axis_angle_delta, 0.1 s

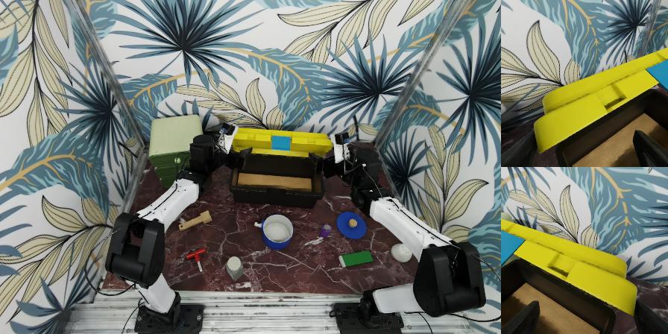R 453 -194 273, 89 39 -23, 40 -91 0, 89. L 486 96 273, 77 -59 -25, -61 -79 -1, 89. Camera -102 68 904, 61 -2 -79, -1 -100 1

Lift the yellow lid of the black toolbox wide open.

right position: 2.9 2.8 1.3; rotation: 0.11 -0.01 0.99 9.0
left position: 1.6 -3.7 1.4; rotation: -0.18 -0.01 -0.98 9.1
